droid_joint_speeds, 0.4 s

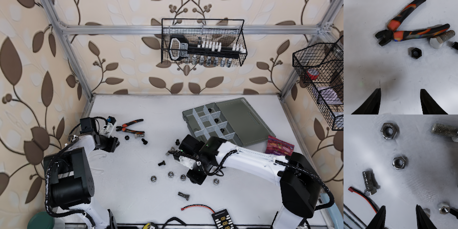R joints 53 102 75 -56 -2 -4, 206 -21 79, 4 13 -99, 84 -54 -4, 41. L joints 16 97 55 -21 19 32, 384 361 55, 52 -19 -84, -35 -94 0, 54. Camera -121 64 881, 63 2 -78, 1 -100 -1

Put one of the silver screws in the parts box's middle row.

[0.29, 0.06, -0.11, 0.17, 0.02, 0.08, 0.56, 0.00, 0.00, 0.00, 0.00, 0.00, 0.00, 0.42]
